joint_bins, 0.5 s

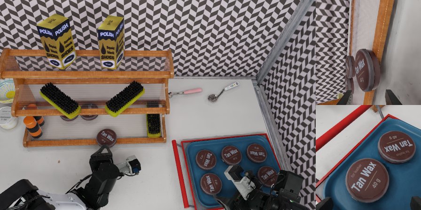R joints -29 65 27 -32 -46 -65, 238 -298 86, 55 51 -66, 69 -72 1, 89. L joints -45 112 40 42 -38 62, 379 73 55, 91 -5 -40, -41 -14 -90, 39. Camera 9 -3 895, 55 -11 -83, -6 -99 9

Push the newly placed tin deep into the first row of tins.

118 137 130 127 125 115 242 128 128 128 128 128 128 110
